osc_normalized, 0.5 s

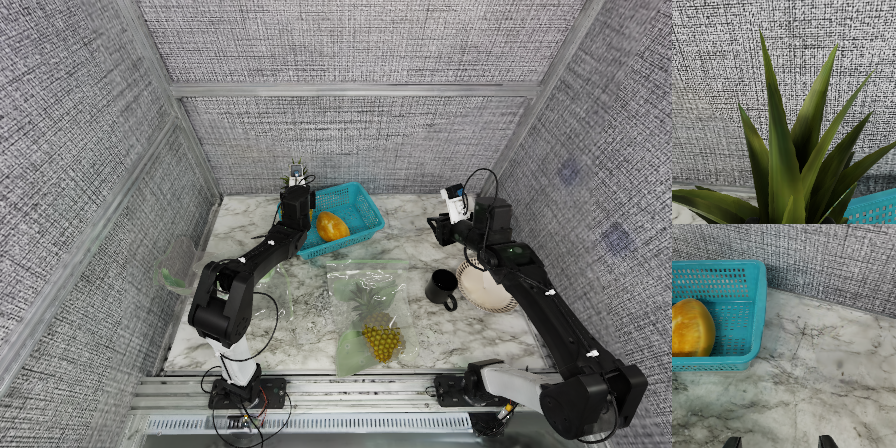R 373 -214 297, 82 32 -48, 36 -93 -1, 36. L 530 185 287, 98 13 -11, 13 -99 -6, 27. Camera -121 66 887, 63 0 -78, -1 -100 0

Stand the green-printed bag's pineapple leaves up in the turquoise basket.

[0.000, 0.004, 0.002, 0.002, -0.005, -0.001, 0.20, 0.115, 0.027, -0.367, -0.006, 0.003, 0.018, 0.75]
